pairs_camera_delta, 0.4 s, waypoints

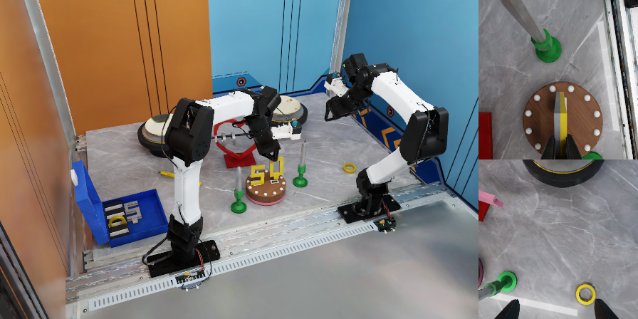R 320 -146 1359, -29 39 88, 87 -28 41, 64. L 110 -7 1291, 37 66 65, 18 64 -75, 10. Camera 920, 0 -80 -60

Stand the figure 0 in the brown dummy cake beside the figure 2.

R: position x=+1 y=-6 z=+1 rotation rx=+1.5 ry=+0.5 rz=+0.4 | L: position x=-1 y=+9 z=+7 rotation rx=-1.7 ry=-0.9 rz=+1.0 grip=-10
